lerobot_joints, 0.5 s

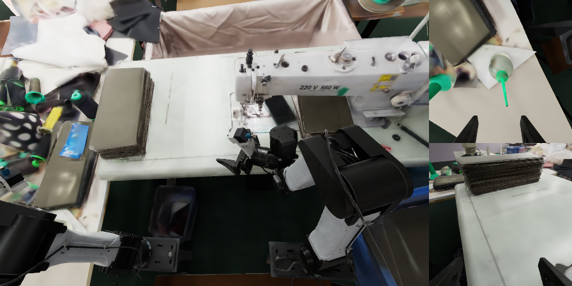R joints 17 107 23 59 -49 -18, 296 -4 62, 35 90 -28, 93 -36 -2, 86. L joints 79 93 86 -84 0 109, 52 505 173, -1 -1 -100, -51 -86 1, 49. Camera -1 -27 693, 45 8 -89, 4 -100 -7
{"right_j1.pos": 17.3, "right_j2.pos": 106.6, "right_j3.pos": 22.7, "right_j4.pos": 59.1, "right_j5.pos": -48.9, "right_j6.pos": -18.3, "right_grip.pos": 91, "left_j1.pos": 79.1, "left_j2.pos": 92.6, "left_j3.pos": 85.6, "left_j4.pos": -83.6, "left_j5.pos": -0.2, "left_j6.pos": 109.2, "left_grip.pos": 52}

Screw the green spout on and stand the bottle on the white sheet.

{"done": true}
